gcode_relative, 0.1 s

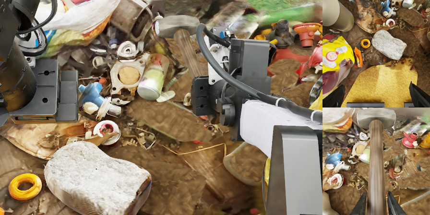R 487 -162 205, 84 17 -51, 18 -98 -4, 30. L 276 113 348, 48 -1 -88, 0 -100 1, 92. Camera -125 -2 735, 72 -10 -69, -7 -100 6

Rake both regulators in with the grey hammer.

T1 G91 G1 X8.1 Y-7.1 Z-3.3 A0.0 B0.4 C-1.6 S0.0
